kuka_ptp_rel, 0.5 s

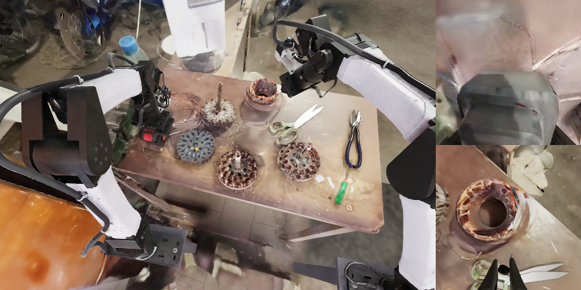R joints 28 134 126 -54 -3 -8, 496 -29 119, 38 28 -88, 60 -80 0, 11. L joints 7 110 74 -55 -6 15, 339 371 38, -2 12 -99, -13 -98 -11, 74. Camera 20 70 647, 43 13 -89, 16 -98 -6

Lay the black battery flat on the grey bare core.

R: PTP_REL {A1 2.77, A2 12.20, A3 14.81, A4 1.00, A5 1.84, A6 4.90}
R: GRIP(0.0)
L: PTP_REL {A1 -6.20, A2 -2.96, A3 3.37, A4 -8.09, A5 -0.86, A6 -13.36}
L: GRIP(33.1)
